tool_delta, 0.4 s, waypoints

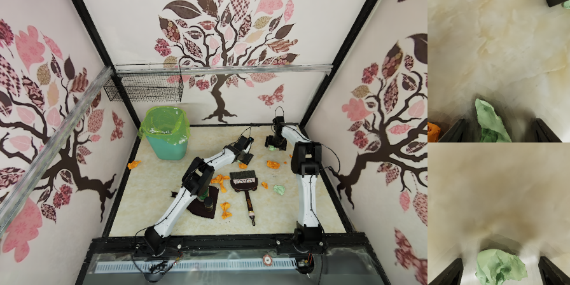R 369 873 668, 7 97 23, 96 -1 -29, 78. L 179 874 605, 40 79 47, 75 0 -66, 67. Camera 888, -1 77 63, 100 1 0

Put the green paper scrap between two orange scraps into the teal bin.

R500500500500500500501 L500500500500500500497
